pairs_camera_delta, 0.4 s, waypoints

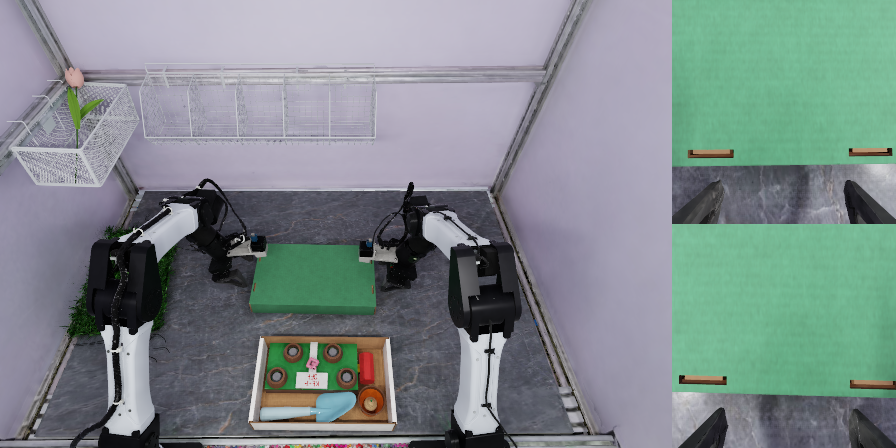R 122 132 976, -46 58 67, 1 -75 66, 77. L -231 119 981, 47 60 65, -3 75 -67, 78. Camera 864, 0 -65 -76

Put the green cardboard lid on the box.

R: position x=-13 y=+0 z=+0 rotation rx=-0.2 ry=+0.1 rz=+0.1 grip=+1 | L: position x=+12 y=+2 z=+0 rotation rx=-0.1 ry=+0.0 rz=-0.1 grip=+1
